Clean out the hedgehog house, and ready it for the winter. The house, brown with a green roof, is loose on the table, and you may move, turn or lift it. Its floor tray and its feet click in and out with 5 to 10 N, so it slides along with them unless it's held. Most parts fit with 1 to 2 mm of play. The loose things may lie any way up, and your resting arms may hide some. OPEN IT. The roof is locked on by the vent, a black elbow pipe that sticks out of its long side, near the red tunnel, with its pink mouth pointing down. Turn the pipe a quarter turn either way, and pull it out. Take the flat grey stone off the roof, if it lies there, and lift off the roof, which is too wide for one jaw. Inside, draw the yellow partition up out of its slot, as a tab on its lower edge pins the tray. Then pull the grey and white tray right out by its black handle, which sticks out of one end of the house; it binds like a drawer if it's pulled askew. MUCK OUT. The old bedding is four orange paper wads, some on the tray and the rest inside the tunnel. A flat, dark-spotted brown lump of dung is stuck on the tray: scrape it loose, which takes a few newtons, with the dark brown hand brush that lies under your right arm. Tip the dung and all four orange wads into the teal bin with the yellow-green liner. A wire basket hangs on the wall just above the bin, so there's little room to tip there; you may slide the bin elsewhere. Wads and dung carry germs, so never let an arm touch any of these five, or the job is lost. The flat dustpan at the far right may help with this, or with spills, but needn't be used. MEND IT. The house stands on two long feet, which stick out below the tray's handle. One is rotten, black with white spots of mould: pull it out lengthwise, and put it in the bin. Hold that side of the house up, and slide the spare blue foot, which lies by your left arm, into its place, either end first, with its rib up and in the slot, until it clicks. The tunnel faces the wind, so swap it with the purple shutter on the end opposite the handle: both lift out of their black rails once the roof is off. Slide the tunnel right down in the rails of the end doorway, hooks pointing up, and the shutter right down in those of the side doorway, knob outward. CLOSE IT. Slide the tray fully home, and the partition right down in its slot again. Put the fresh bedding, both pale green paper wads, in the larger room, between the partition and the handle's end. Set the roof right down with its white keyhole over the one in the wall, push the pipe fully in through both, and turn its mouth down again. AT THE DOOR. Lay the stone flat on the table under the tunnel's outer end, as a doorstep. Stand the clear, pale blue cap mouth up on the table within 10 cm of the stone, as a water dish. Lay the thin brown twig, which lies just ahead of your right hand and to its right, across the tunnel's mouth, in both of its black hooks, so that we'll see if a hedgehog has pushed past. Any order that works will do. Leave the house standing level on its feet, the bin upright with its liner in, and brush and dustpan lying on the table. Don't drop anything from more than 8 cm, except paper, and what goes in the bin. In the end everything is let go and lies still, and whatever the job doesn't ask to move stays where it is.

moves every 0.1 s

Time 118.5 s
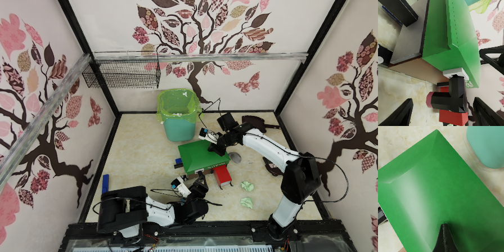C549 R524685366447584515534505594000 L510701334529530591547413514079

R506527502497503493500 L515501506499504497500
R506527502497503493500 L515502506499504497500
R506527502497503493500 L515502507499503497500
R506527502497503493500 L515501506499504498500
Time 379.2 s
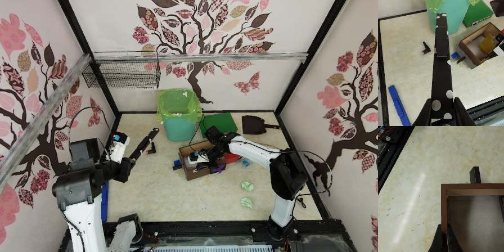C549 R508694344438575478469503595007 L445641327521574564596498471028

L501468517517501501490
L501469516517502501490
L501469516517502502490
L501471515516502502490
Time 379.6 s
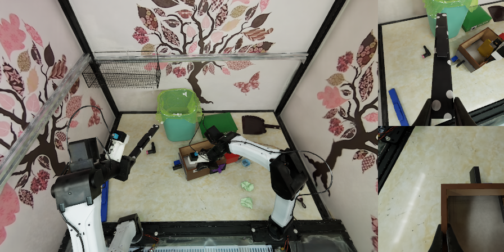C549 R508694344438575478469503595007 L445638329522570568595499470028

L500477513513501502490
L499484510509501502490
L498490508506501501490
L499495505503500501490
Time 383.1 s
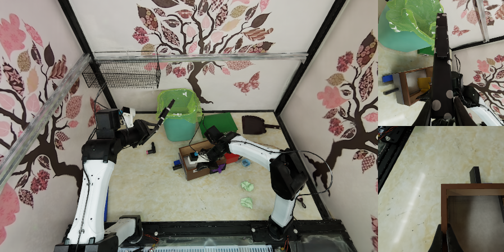C549 R508694344438575478469503595007 L468631359563545564556417503028

L537491524496499471490
L531490526496497471490
L527490526496496471490
L521489525496495472490
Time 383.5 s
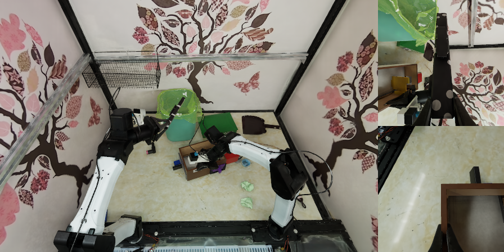C549 R508694344438575478469503595007 L478633366571533562533406513028

L517488523496495473490
L512487519498495478490
L508488515499496482490
L503489517498496489490
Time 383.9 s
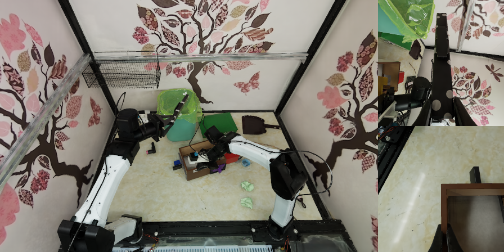C549 R508694344438575478469503595007 L482631371574522564512403520028

L499490521495496493490
L497492530489496496490
L495489536486495498490
L493494537482495498490
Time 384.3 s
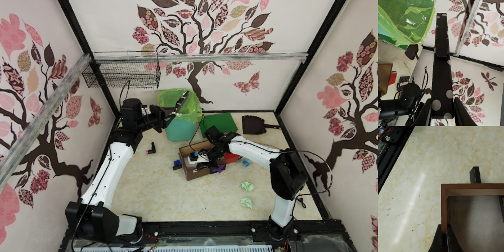C549 R508694344438575478469503595007 L484628381573525563507405531028

L490503536478494499490
L486513534474494499490
L486519531472494499490
L486523525473494499490
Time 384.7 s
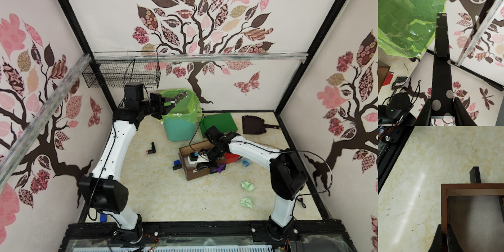C549 R508694344438575478469503595007 L482629395570537561503413550028

L487524518474495499490
L488522510478495499490
L488520506481496499490
L489518503484496499490
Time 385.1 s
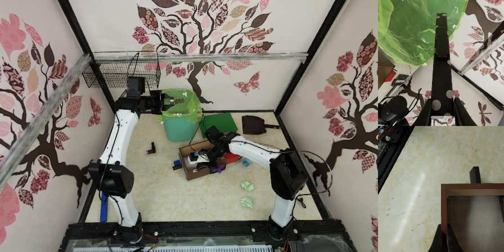C549 R508694344438575478469503595007 L480633400568548555500424565028

L489515503486497499490
L490514503488497499490
L491513502489497500490
L491513502489498499490
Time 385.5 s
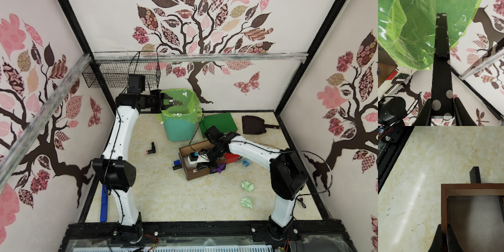C549 R508694344438575478469503595007 L479636402567552553498430572028

L491512502490498499490
L491512502490498499490
L492511499492498500490
L494508497494499500490
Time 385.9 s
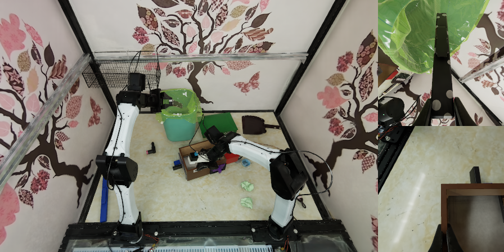C549 R508694344438575478469503595007 L478638404567555551497434575028

L495506496495499500490
L495505497496499500490
L495504498497499500490
L495505498497500500490
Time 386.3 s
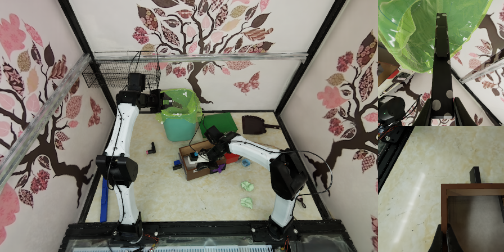C549 R508694344438575478469503595007 L478638403566556550497435576028

L495505498
L496504499
L498502499
hold
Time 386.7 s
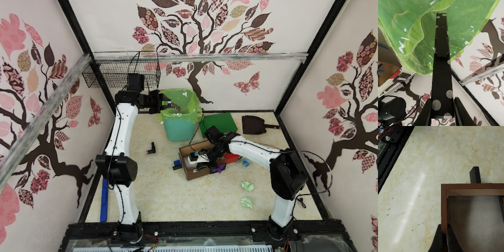C549 R508694344438575478469503595007 L476639403566557549496438578028

L502499499
L502498500
L501498500
L501498500501501499533
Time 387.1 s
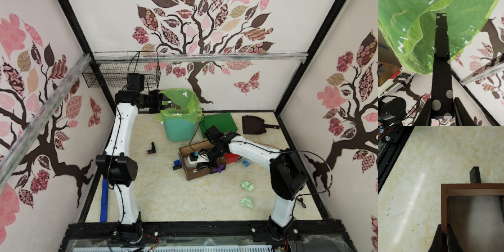C549 R508694344438575478469503595007 L477639403566557549496437578030

L501500499500501499533
L501500500500500499528
hold
hold
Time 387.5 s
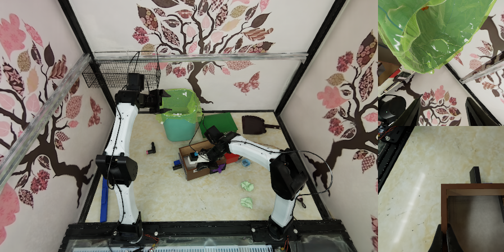C549 R508694344438575478469503595007 L477638403567556549497437577059

L499502500
L499503499
L493506489499501503500
L487508479500503506500
